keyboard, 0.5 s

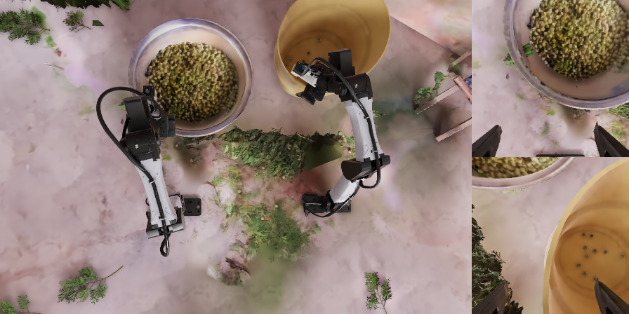R 346 1018 423, -37 86 35, 41 -18 89, 85. L -157 975 265, 0 88 48, 100 0 1, 92. Camera 1283, 10 98 15, 99 -10 0

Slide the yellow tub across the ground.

R> a5 f21 w4 k3 l1 x39
